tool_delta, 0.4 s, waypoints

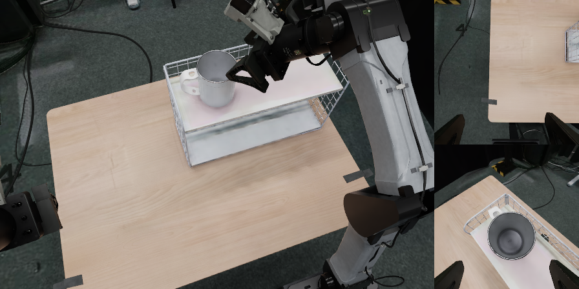R 46 451 404, -70 65 30, 39 0 92, 92. L -302 488 123, -16 87 46, 94 -1 35, 91. Camera 812, 0 90 44, 100 0 0

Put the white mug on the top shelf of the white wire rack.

R488500485500503501501 L500500500500500500501
